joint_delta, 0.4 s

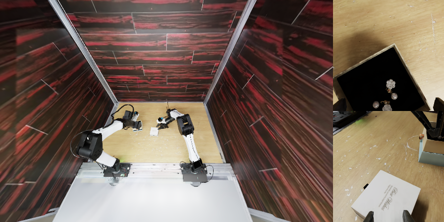R joints 22 139 103 -65 -67 -101, 340 -4 73, -40 83 -39, 90 44 -1, 33. L joints -15 92 56 -25 1 3, 367 208 90, 47 -15 -87, -30 -95 0, 93. Camera -110 -93 893, 63 1 -78, 0 -100 -1

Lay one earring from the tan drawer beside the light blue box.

R500500500500500500499 L502500517503510506501
